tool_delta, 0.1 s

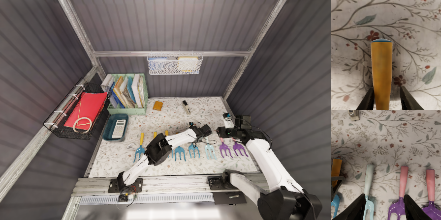R 379 648 341, -6 83 56, 100 1 10, 56. L 202 780 342, 9 93 35, 99 -11 4, 39. Camera 796, -1 78 63, 100 1 0

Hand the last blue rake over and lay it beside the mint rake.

R500500500500500500501 L497488502505499502501
